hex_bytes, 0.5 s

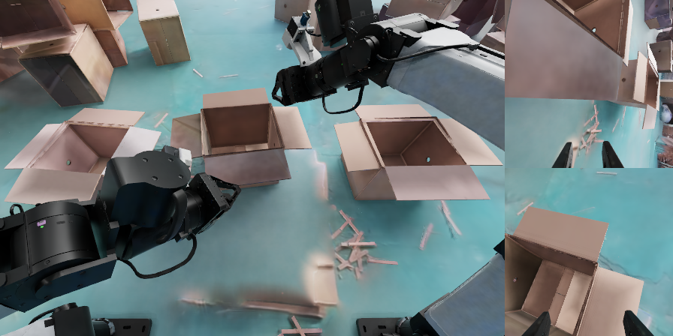R 75 306 421, -42 70 58, 88 15 46, 62. L -46 354 187, 56 60 58, 62 -76 19, 27. Camera 554, -1 82 57, 100 2 0

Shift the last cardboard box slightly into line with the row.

6A38D357C7517D784A0267E678483864E9176AC6EF
